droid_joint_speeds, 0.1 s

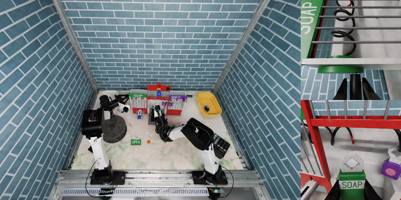R joints 47 123 57 61 37 2, 429 17 130, 98 18 -7, 18 -98 1, 35. L joints 8 123 65 55 60 91, 518 227 164, 61 -79 -2, -3 0 -100, 25. Camera -126 60 893, 64 -1 -77, 0 -100 1

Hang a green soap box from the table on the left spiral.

[0.00, -0.01, -0.02, 0.01, 0.00, -0.02, 1.00, 0.00, 0.00, 0.00, 0.00, 0.00, 0.00, 0.73]
